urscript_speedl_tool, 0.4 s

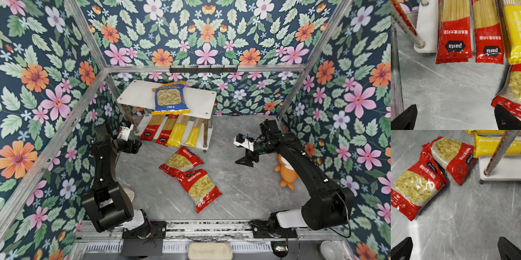R 208 685 402, -68 71 16, 24 1 97, 94. L -338 696 479, 19 73 65, 96 -1 -27, 89. Camera 897, -1 78 63, 100 1 0

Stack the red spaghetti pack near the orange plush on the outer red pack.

halt
